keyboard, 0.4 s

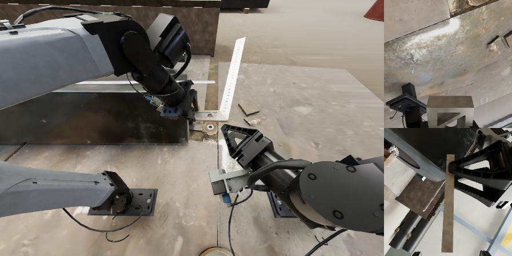R 89 245 170, -49 17 85, -55 -82 -15, 47. L 3 276 259, 51 85 14, 29 -32 90, 30. Camera 584, -1 80 60, 100 1 0

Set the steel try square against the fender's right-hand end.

R> a3 f2 w5 x1 L> x30
